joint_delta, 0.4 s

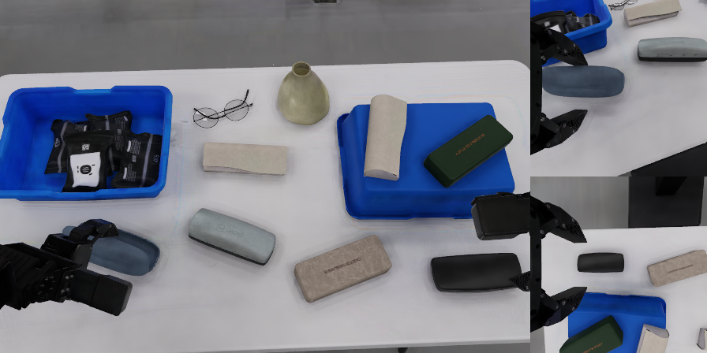R joints -46 -83 65 -125 4 39 63, 363 -371 143, 9 1 -100, 100 3 9, 83. L joints -34 71 -70 -117 -22 26 -38, 404 279 40, 38 -15 -91, -86 32 -41, 83. Camera 136 7 852, 46 -1 -89, -3 -100 0

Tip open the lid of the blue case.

R500500500500500500500499 L515525545458503508386501
